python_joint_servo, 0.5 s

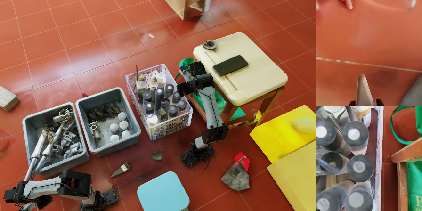R joints -12 76 99 -83 -7 -12, 278 -352 320, 51 1 -86, 1 -100 -1, 95. L joints 67 83 61 -69 7 -38, 110 519 108, 11 -5 -99, 96 26 9, 20. Camera -330 119 1330, 48 -24 -84, -44 -90 0
right.servo_j([-0.215, 1.320, 1.722, -1.444, -0.119, -0.203])
right.gripper.move(0.095)
left.servo_j([1.169, 1.443, 1.065, -1.202, 0.119, -0.667])
left.gripper.move(0.020)

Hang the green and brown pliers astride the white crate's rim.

left.servo_j([1.040, 1.135, 1.186, -1.380, 0.251, -0.473])
left.gripper.move(0.009)
